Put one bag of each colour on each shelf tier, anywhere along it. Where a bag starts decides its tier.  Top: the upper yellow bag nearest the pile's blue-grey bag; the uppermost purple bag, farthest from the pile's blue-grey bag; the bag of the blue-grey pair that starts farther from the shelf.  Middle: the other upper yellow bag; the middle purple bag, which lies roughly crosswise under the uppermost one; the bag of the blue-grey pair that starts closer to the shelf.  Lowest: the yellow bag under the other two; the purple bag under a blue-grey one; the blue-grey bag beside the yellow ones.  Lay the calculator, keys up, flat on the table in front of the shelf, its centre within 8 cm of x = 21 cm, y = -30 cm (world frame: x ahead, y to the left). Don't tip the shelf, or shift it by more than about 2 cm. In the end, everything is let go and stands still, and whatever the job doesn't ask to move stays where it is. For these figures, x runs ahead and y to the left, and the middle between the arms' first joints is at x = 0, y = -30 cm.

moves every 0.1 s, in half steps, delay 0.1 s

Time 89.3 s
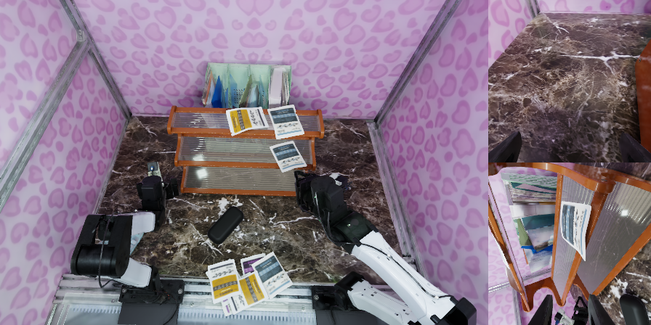C558 R539686352473548583515588454035 L417731374478552582597509521090

R501522492494500499500
R500508496
R500502498
R500496500
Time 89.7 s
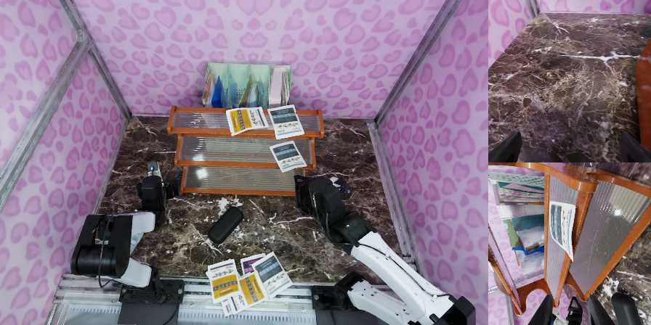C558 R539689350474552581516586451035 L417731374478552582597509521090

R500496500
R500496500
R500496500
R500494500
R500494500
R498496502
hold
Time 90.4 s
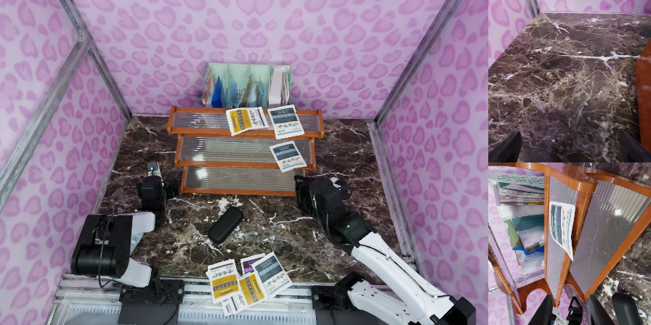C558 R539689350473551582516586451035 L417731374478552582597509521090

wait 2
R493502491503494490500 L512484477498500498500
R486504480506488481500 L527470455498498496500
R483508472507484473500 L533460437497496494500
R487510470509482469500 L534464427495494493500
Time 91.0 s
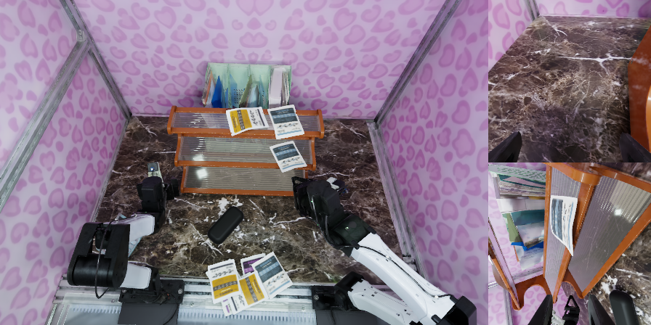C558 R537689348471551581521586454035 L420726371479551584598507520090

R491514469510484465500 L529480419487492495500
R495518469508484465500 L525494414482490496500
R495516469508484463500 L521496412480490496500
R495516471508484463500 L519496412480488498500
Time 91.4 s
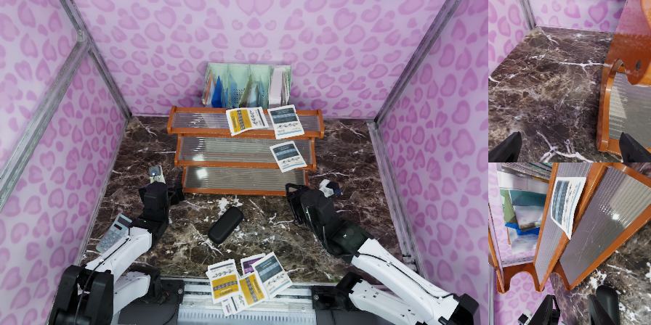C558 R533690343469550581537585461035 L428716362483549585598502519090

R495518471508486463500 L517492413480488498500
R495520469508486461500 L517484417482488498500
R497520470510486461500 L515474419486486499500
R499518472510486461500 L512470421486484499500
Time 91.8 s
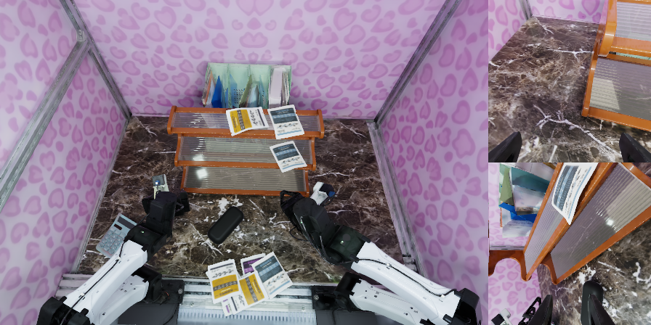C558 R529691338468551580552580470035 L435712350485554583598499518090

R497518468511484457500 L496486443488484503500
R494518463513480453500 L478498465489482505500
R490522459513478449500 L470508481493484507500
R490524459514478447500 L477504488495488506500
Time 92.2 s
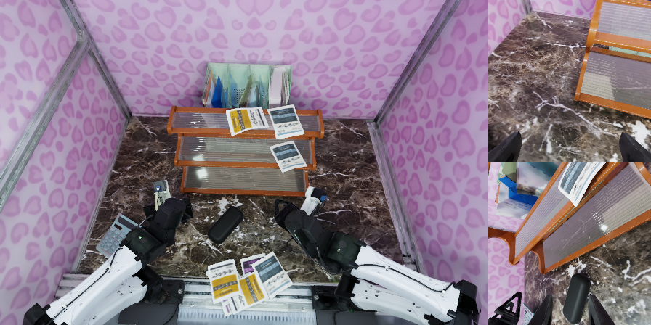C558 R525693331467551579570570484035 L438709343484557580598497521090

R492526461514478445500 L485500492497492506500
R492526461516478443500 L487498495500494504500
R494522463518478446500 L490496497
R492518463518478446500 L494494499
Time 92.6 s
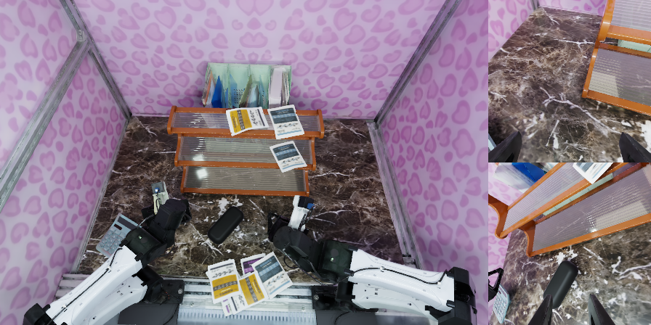C558 R520697323466554577585552501035 L436709342480558579597499524090

R492514465518480448500 L498494502
R490510465520478448500 L500494502
R488504464519478450500 L502496502
R487502466519478450500
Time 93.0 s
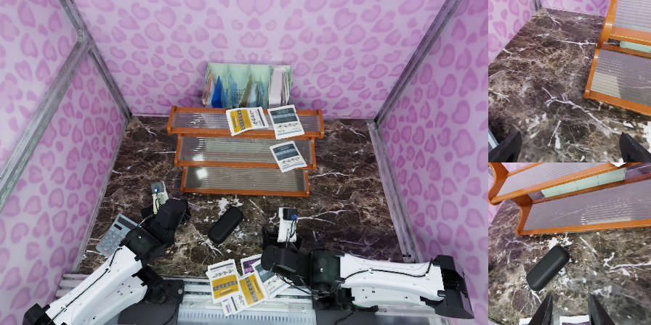C558 R516701315467556576594530518035 L436709342480558579597500525090

R485502466519478450500
R487502466521478450500
R488504464521476450500
R488504464521476450500
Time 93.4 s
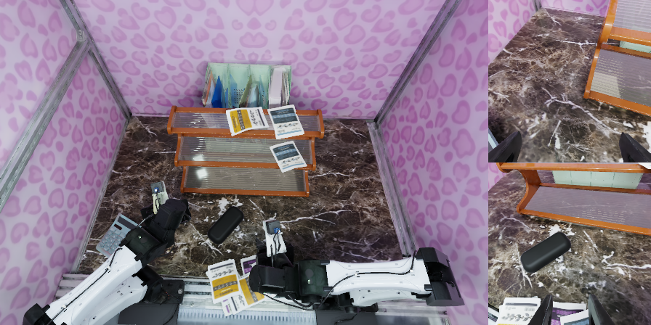C558 R511703307468558575594507534035 L436709342480558579597500525090

R487504466521476450500
R485502466521476450500
R485502466521476450500
R485502466521476450500
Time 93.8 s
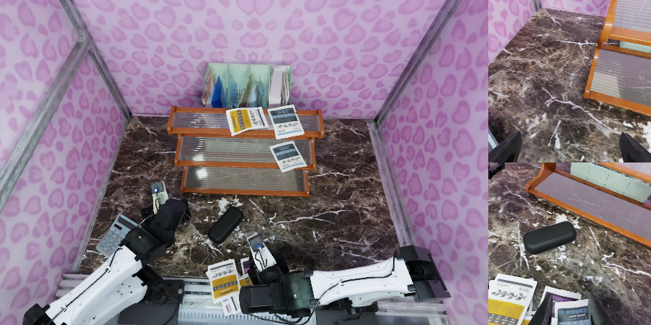C558 R507705301470559575588487546035 L436709342480558579597500525090

R485504466524474448500
R487504466524474448500
R487504466524474448500
R485502466524474448500
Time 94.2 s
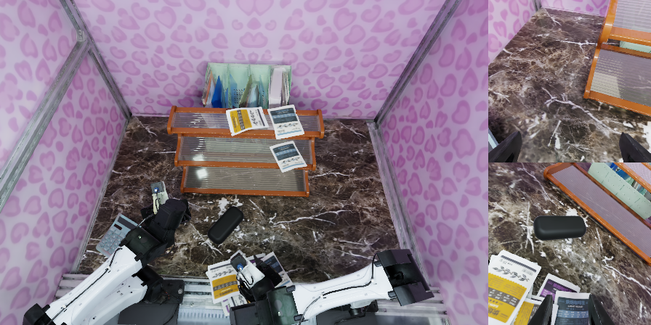C558 R502707292471560575573463557035 L436709342480558579597500525090

R485502466524474448500
R485502466524472448500
R485504466524472448500
R485504466524472446500
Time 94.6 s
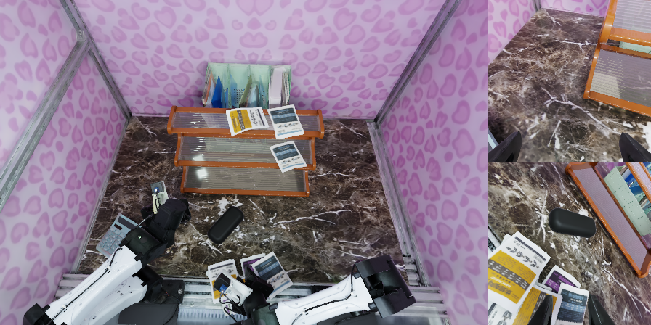C558 R497709285472560575554445564035 L436709342480557579597500525090

R485504466524472446500
R485504466524470446500
R487504466524470446500
R487506466524470444500
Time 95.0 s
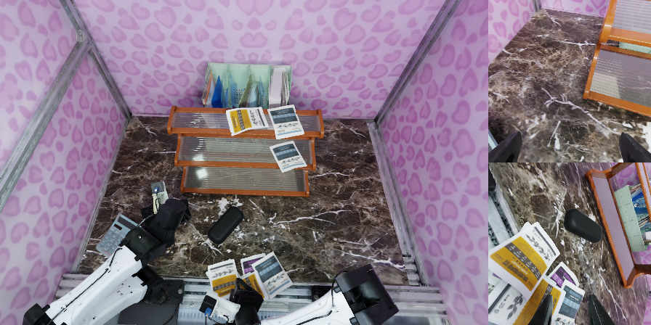C558 R493711278474560576534433565035 L436709342480557579597500525090

R496502481519478456500
R498502484519480458500
R501502486516482460500
R496504479516482460500
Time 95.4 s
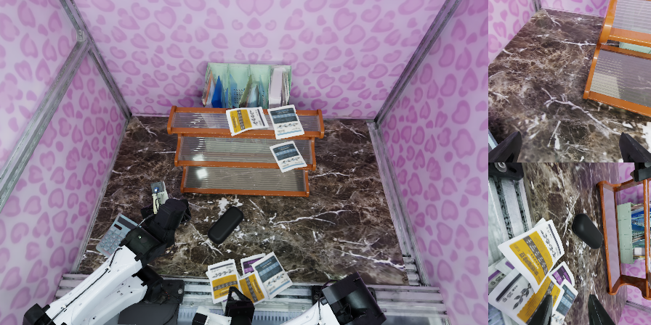C558 R490712273475559576514424564035 L436709342480557579597500525090

R503504488514486467500
R507504493513488469500
R507502495513490471500
R503502490511490471500
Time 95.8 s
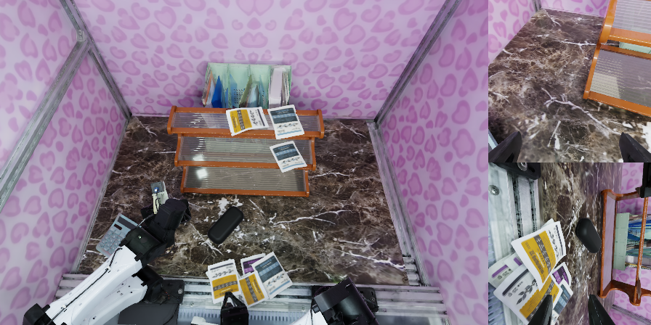C558 R488713270475559577502421561035 L436709342480557579597500525090

R503504488511490471500
R505504490511490471500
R505504490511490471500
R508504497511492475500
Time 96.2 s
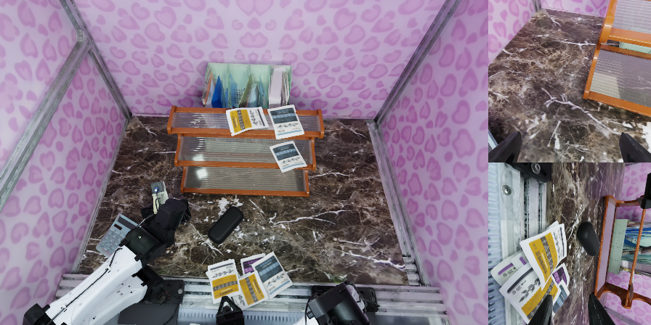C558 R486714268475559577493419559035 L436709342480557579597500525090

R512504501508496481500
R514502503508498483500
R514502503506500485500
R514502503506500485500
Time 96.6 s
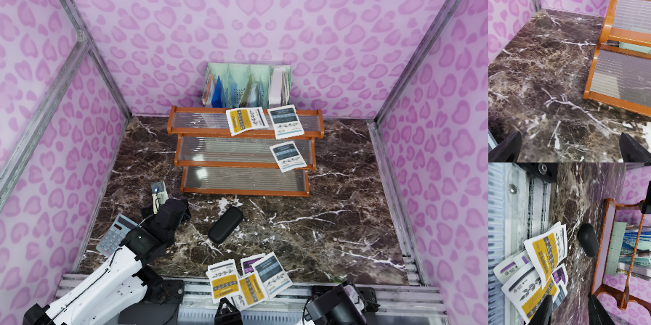C558 R485714267476558577489419558035 L436709342480557579597500525090

R512502503505500487500
R512502503505500488500
R510500503505500490500
R506498503503500494500
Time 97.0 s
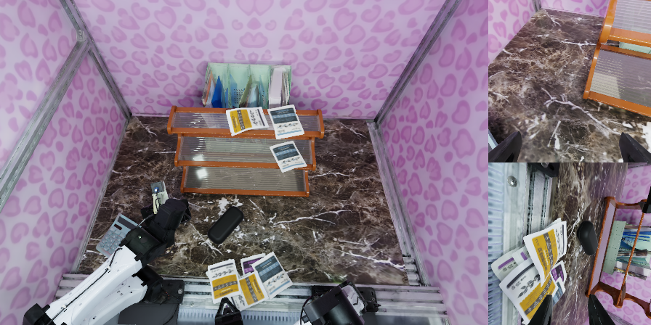C558 R486714267478558579485419556035 L436709342480557579597500525090

hold
hold
hold
hold
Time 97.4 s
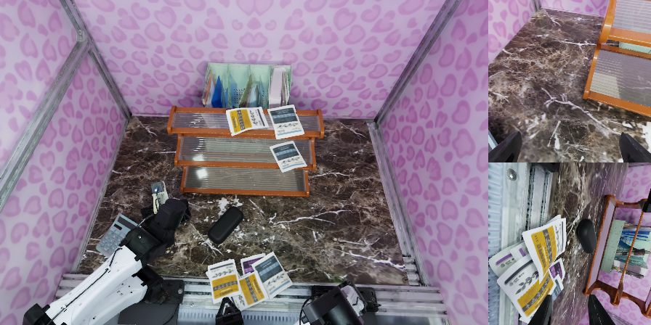C558 R487714268479558579483418555035 L436709342480557579597499525090

hold
R501530508
R502558514
R504578521
R500584520500498502500
R492576519
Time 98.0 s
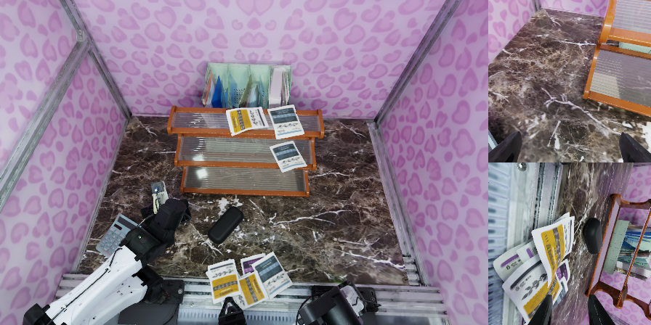C558 R489723269480558579481418555035 L436709342480557579597499525090

R490568517497498506500
R489544513497500508500
R491534511499500508500
R491528511
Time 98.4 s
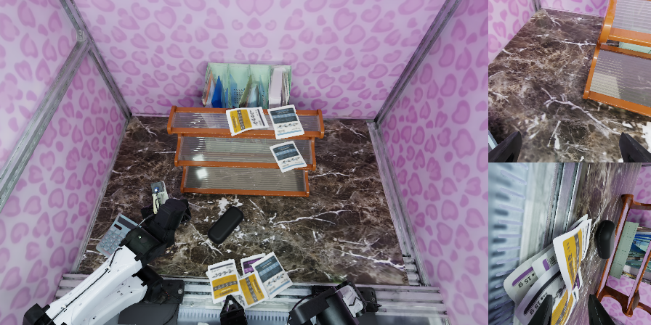C558 R489730270479558578481419555035 L436709342480557579597499525090

R494526519
R495522528
R495514530
R493508527
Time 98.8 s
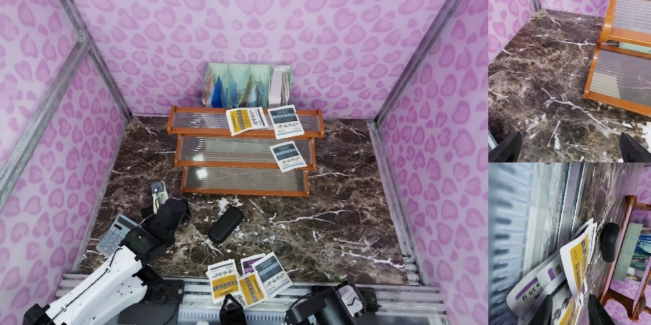C558 R488734272479559578482419556035 L436709342480557579597499525090

R491504525
R493500527
R493498529
R495496524
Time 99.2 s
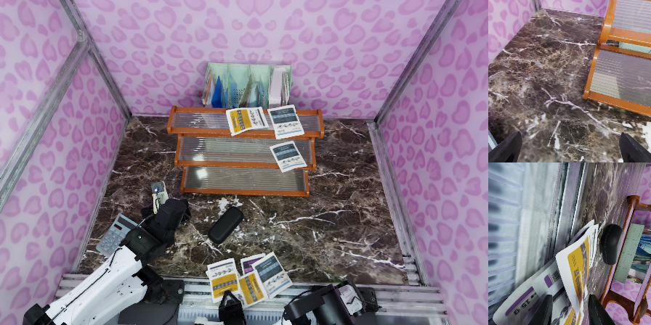C558 R487735274479559578481419556035 L436709342480557579597499525090

R498496518
R499494514
R501494512
R501494512
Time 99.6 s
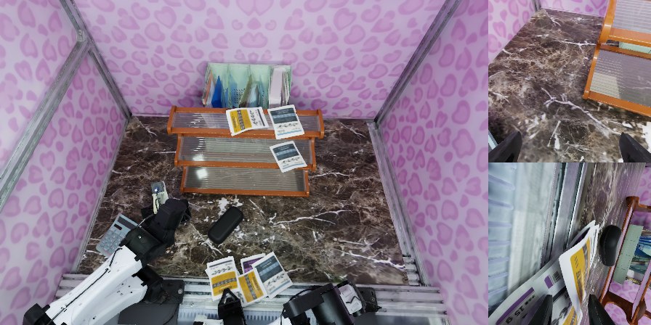C558 R486735276479559578481419555035 L436709342480557579597499525090

R501494512
R501494510
R499494506
R500494502
